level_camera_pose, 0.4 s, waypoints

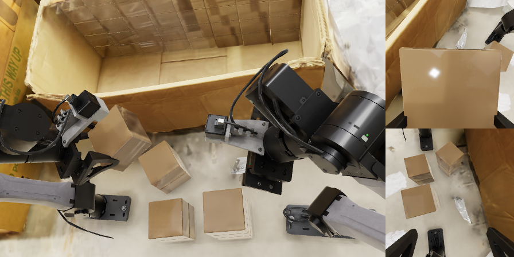R -39 542 190, -55 82 17, 23 -5 97, 92. L -308 514 218, 51 83 25, 53 -7 -85, 78. Camera 853, -23 88 41, 97 25 0
R490635297445582517523495597092 L423628305551583525553493415078

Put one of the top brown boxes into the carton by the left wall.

R479652279458591501500499600092 L404621336529580552586501449064
